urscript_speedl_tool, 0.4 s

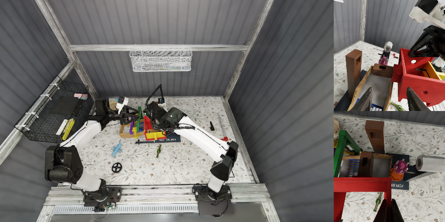R -22 611 427, -5 77 64, 99 -3 11, 6. L -174 615 471, 98 13 15, 18 -26 -95, 47. Camera 894, -1 78 63, 100 1 0

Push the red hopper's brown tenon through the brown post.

speedl(in_tool([-0.009, 0.000, 0.028, 0.00, -0.01, 0.00]), a=5) # right
rq_move(255) # right
speedl(in_tool([0.001, 0.001, 0.000, -0.01, 0.00, 0.00]), a=5) # left
rq_move(125) # left
